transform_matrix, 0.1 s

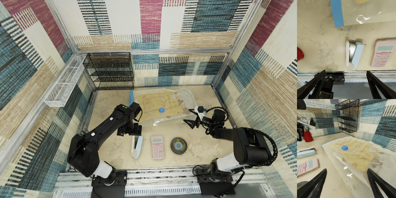R 335 -203 142, 56 81 -18, 82 -57 -2, 93. L 212 180 135, -3 1 -100, -5 -100 -1, 93. Camera -122 65 874, 64 0 -77, -3 -100 -2
right matrix: 0.120 0.820 0.560 0.335 0.139 -0.572 0.808 -0.203 0.983 -0.019 -0.182 0.142; gripper: 0.093
left matrix: 0.999 -0.046 -0.028 0.212 -0.045 -0.999 0.010 0.180 -0.028 -0.009 -1.000 0.135; gripper: 0.093

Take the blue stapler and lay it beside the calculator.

right matrix: 0.121 0.820 0.559 0.335 0.139 -0.572 0.809 -0.203 0.983 -0.020 -0.183 0.142; gripper: 0.094
left matrix: 0.999 -0.050 -0.021 0.213 -0.050 -0.999 0.006 0.181 -0.021 -0.005 -1.000 0.139; gripper: 0.094
